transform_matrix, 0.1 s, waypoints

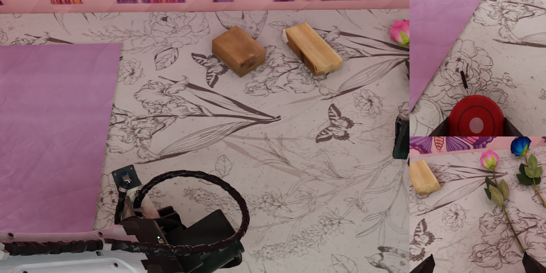R 401 -313 86, 87 1 -49, -3 -100 -7, 84. L 253 130 42, 66 32 -68, 41 -91 -3, 50. Camera -3 -1 703, 53 5 -85, 2 -100 -4
right matrix: 0.488 -0.026 0.873 0.401 -0.070 -0.997 0.010 -0.313 0.870 -0.066 -0.488 0.086; gripper: 0.084
left matrix: 0.633 0.408 0.658 0.253 0.258 -0.912 0.318 0.130 0.730 -0.032 -0.682 0.042; gripper: 0.050

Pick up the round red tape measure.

right matrix: 0.543 0.219 0.811 0.470 0.097 -0.975 0.199 -0.268 0.834 -0.029 -0.551 0.099; gripper: 0.083
left matrix: 0.680 0.057 0.731 0.273 0.034 -0.998 0.047 0.118 0.733 -0.007 -0.681 0.051; gripper: 0.009
